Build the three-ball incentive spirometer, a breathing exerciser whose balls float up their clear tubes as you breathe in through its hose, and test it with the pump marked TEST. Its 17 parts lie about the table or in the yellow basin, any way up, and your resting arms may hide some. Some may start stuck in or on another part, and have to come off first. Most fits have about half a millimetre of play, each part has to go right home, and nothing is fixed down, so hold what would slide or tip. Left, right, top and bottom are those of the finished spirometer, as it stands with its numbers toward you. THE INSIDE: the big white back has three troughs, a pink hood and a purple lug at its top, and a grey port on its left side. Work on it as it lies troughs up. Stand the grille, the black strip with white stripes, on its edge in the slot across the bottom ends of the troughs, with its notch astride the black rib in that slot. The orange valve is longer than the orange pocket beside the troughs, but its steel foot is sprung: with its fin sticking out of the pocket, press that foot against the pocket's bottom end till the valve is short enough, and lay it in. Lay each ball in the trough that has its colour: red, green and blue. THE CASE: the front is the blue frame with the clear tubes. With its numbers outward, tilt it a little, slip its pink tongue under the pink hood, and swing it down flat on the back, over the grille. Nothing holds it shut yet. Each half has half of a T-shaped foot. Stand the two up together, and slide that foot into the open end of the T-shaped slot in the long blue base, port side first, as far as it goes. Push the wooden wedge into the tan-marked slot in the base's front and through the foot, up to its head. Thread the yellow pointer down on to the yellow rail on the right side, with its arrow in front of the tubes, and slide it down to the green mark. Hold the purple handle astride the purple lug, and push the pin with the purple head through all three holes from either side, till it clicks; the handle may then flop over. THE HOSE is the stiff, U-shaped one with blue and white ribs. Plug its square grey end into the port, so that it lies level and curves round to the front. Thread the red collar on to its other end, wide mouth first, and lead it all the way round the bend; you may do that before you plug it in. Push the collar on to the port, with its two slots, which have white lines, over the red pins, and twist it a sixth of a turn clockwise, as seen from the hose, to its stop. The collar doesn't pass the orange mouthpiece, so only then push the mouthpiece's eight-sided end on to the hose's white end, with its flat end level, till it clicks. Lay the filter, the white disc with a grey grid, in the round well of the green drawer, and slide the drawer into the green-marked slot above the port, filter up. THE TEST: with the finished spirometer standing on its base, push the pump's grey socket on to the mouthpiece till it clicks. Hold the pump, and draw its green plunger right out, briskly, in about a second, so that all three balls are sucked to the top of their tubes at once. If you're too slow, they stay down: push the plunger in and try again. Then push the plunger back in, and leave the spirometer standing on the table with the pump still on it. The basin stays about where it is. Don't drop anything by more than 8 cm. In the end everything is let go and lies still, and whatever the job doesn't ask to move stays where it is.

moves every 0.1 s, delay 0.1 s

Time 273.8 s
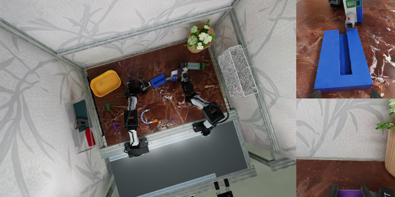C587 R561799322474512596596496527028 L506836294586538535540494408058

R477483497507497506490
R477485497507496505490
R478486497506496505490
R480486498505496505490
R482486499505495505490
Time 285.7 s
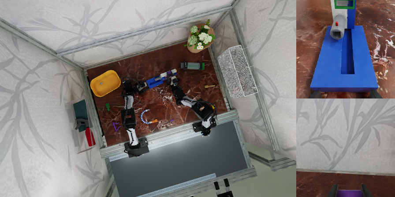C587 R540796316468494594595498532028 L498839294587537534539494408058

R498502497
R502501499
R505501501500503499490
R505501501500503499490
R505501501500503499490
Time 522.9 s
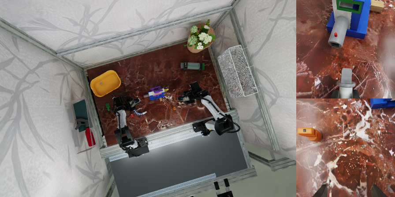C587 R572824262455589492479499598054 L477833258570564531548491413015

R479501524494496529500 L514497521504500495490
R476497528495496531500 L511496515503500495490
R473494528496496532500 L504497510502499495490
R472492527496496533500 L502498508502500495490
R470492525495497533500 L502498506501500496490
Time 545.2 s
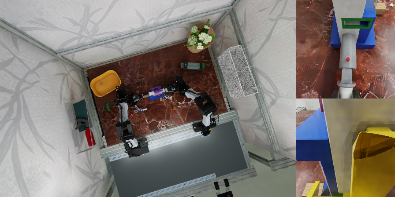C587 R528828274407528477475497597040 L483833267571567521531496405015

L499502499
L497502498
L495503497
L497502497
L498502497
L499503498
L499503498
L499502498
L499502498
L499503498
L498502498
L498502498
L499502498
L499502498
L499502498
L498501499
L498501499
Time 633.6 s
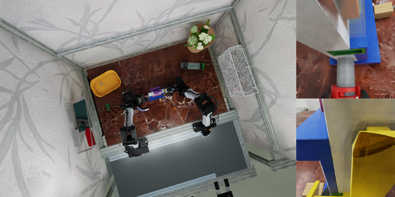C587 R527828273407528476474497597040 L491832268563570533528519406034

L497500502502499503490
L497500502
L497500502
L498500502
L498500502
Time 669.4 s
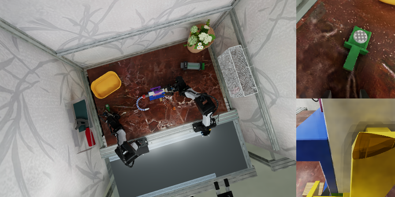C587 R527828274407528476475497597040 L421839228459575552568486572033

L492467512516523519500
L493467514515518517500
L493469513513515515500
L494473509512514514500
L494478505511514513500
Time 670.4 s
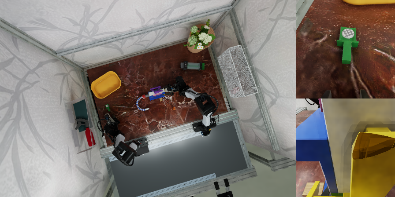C587 R527828274407528476475497597040 L420839225469562572588490546033

L494479507507504509500
L494479506507503508500
L494480506506502507500
L495483505505501506500
L496488504504501504500
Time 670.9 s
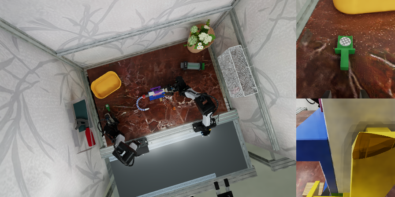C587 R527828274407528476475497597040 L419835227469557576590493543033

L498495501
hold
L501502499
L501502499
L501502499
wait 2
L497507507
L494511513499500499500
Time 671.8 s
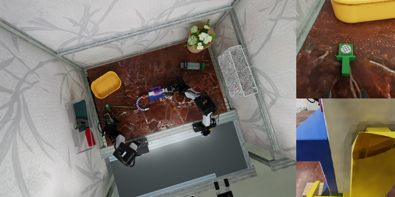C587 R527828274407528476475497597040 L418833227468554578591494542033

L494511513
L490507516
L488502517501499502500
L488503516
L491502512
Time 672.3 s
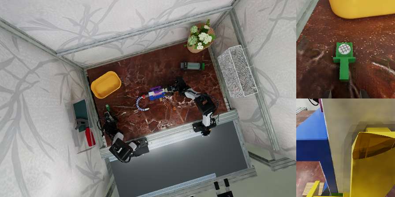C587 R527828274407528476475497597040 L417838231470556577591493540033

L492502510
L493503510
L493503511
L493503511
L492503511
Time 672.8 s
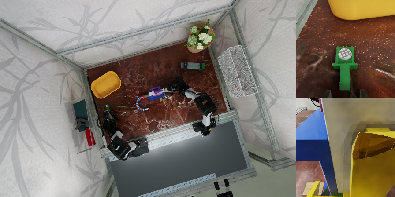C587 R527828274407528476475497597040 L416839233470556577591494540033

L492504511
L494503509
L495501507
L496500505
L496500505
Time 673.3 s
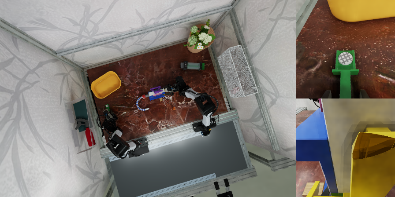C587 R527828274407528476475497597040 L415840235469556577591494540033

L496500505
L496500505
L497501504
L498501502
hold
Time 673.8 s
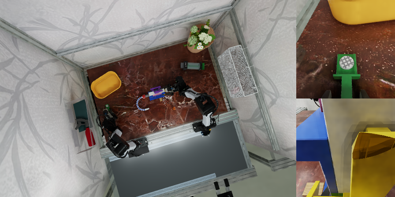C587 R527828274407528476475497597040 L414840236468555577591494541033

hold
hold
L501501500499501500474
L501501500499501500474
L501501499499501500487
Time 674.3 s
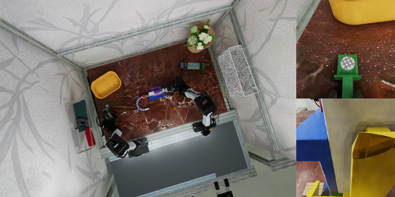C587 R527828274407528476475497597040 L414840236468555577591494542016

L502502499
L502502499
hold
L501501499500500500504
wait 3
L501488499
L501476499
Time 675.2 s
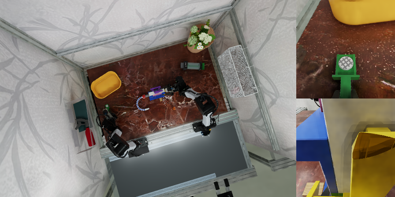C587 R527828274407528476475497597040 L414840236468556577591494542012

L506464501499504500500
L510457504500507501500
L521466508498514501500
L534479510496521499500
L542490510494525498500
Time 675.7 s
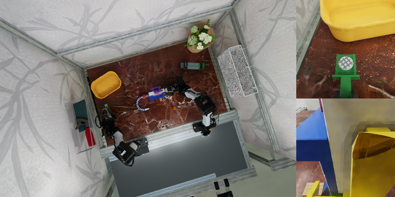C587 R527828274407528476475497597040 L416827238472554579594497535012

L544491511495527499500
L543487512496528500500
L543484512498529501500
L542483512498529501500
L543484511499529501500
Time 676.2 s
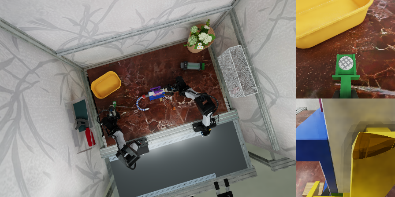C587 R527828274407528476475497597040 L430824243498561579600498504012

L544486511498529501500
L544486510499529501500
L544488510499529501500
L543490509498528500500
L544493508497528499500
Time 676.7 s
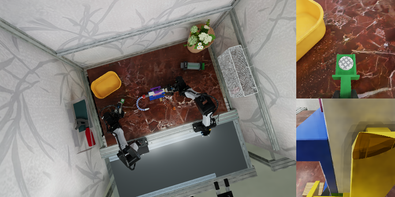C587 R527828274407528476475497597040 L445820249523564574595501469012

L543495507496528499500
L543496506496528499500
L543496505496528499500
L543497504496527498500
L543497504496527498500
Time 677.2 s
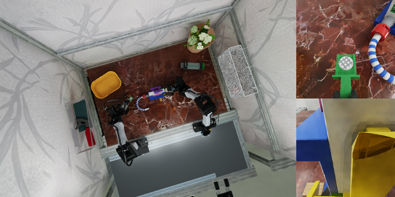C587 R527828274407528476475497597040 L460818256544568558579502438012

L543498503496527498500
L543498503496527497500
L530498499497519497500
L527499497496517496500
L525500496496515496500
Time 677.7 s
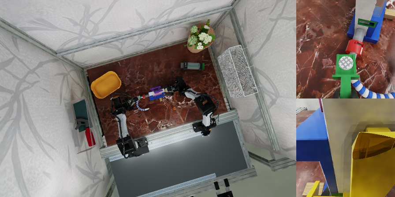C587 R527828274407528476475497597040 L473819260558571540556501417012

L526500500496515496500
L524499499497513496500
L520499497497508496500
L516500497498504496500
L514500497498502496500
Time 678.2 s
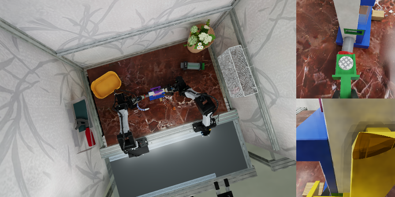C587 R527828274407528476475497597040 L480820262562572529543500409012

L513502499498502496500
L512503499497501495500
L512505499497500495500
L511504498497500495500
L509502498497499496500
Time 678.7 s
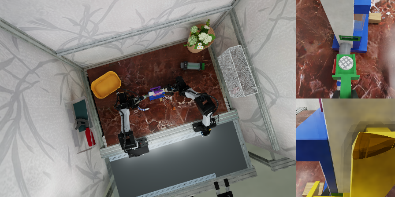C587 R527828274407528476475497597040 L484821263563572528540500408012

L507502496496499496500
L506502495496499495500
L505502494496499496500
L505502494496499496500
L504502494495499496500
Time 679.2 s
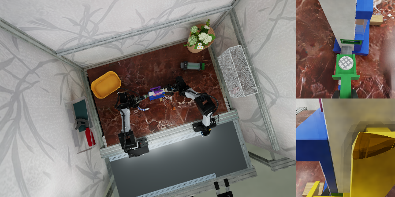C587 R527828274407528476475497597040 L485821264563572528540501408012

L504502494496499496500
L504501495497500496500
L503500496498500497500
L502499498
hold
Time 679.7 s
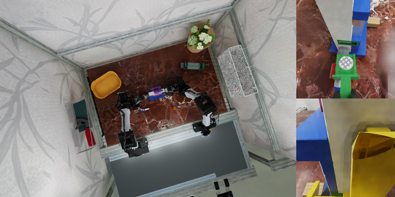C587 R527828274407528476475497597040 L486822263566571527540497408012

hold
hold
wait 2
L502500502
L504500504
L506500505
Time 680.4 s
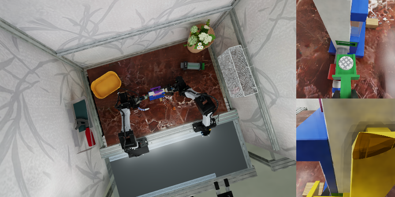C587 R527828274407528476475497597040 L486822262566570526540496409012

L508499506502501500500
L505498506
L502498506
L501498506
L500498505
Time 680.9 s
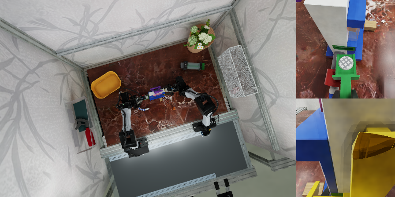C587 R527828274407528476475497597040 L488822262567570525540495408012

L500498505
L500498505
L500498504
L501498503
L500498503
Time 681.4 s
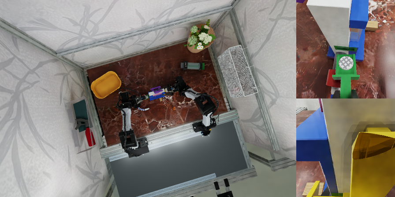C587 R527828274407528476475497597040 L488822263567570526540496408012

L500498502
L500498501
L500498501
L500498501
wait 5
L501499501
L502499502
L503499502
L503500502
L502501501
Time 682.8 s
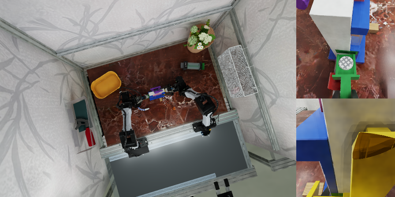C587 R527828274407528476475497597040 L489822264567570526539496408012

L502501501
L502501501
L502501501
hold
hold
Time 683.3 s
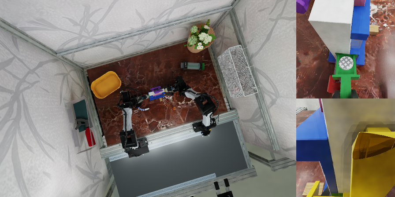C587 R527828274407528476475497597040 L490821264567570526539496408012

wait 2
L501501500501500502500
L501500500500499503500
L501500499500499503500
L501499499
L501499498501500503500
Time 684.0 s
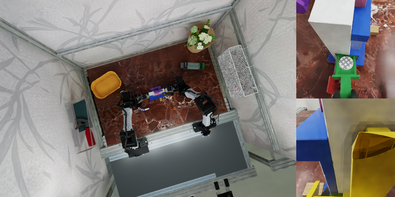C587 R527828274407528476475497597040 L491822264567570526540495409012

L502498497
L502498497
L502497496
L501498496501501501500
L501498497502501499500
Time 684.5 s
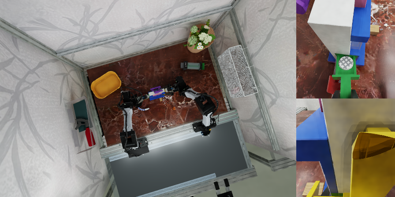C587 R527828274407528476475497597040 L491821264566571526540496409012

L501499497502502498500
L501499497502502497500
L501500497502502496500
L501500498503503495500
L502501498503504493500
L503502498503504492500
L503502498503505491500
L503502498503505491500
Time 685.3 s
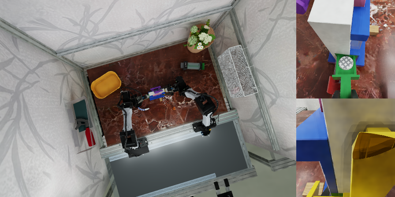C587 R527828274407528476475497597040 L490822264567569526539496408012

L504502499503505491500
L503502499503505491500
L503502499503505492500
L502502499503504492500
L502501500503504493500
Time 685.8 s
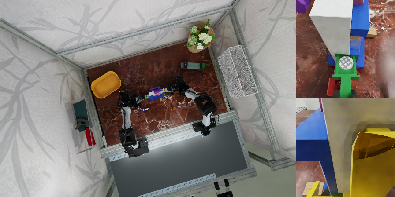C587 R527828274407528476475497597040 L490823265573563525536495407012

L502502500503504492500
L502502500503505492500
L502502500503505492500
L502501500503505493500
L502501500503504493500
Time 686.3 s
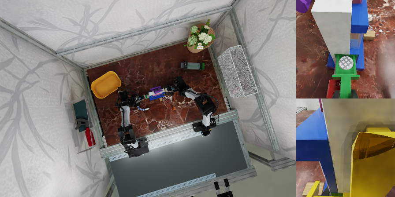C587 R527828274407528476475497597040 L490824265578558524533495406012

L502501500502503495500
L502500499502503496500
L502500499502502497500
L502500499502502497500
L502500499501502497500
L502500499501502497500
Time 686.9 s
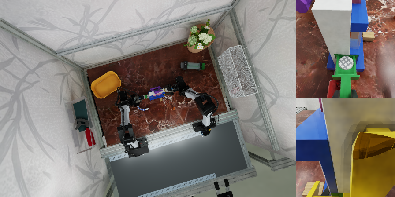C587 R527828274407528476475497597040 L491824265580555524532495405012

L502499499501502498500
L502499500
L502499500
L502499500
L502499500
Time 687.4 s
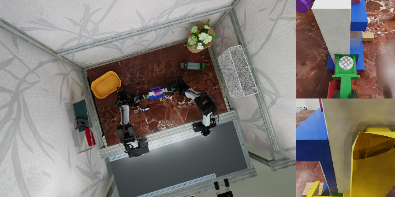C587 R527828274407528476475497597040 L491824266581554524531496405012

L501499500
L501499500
hold
L500500500500501501500
hold
hold
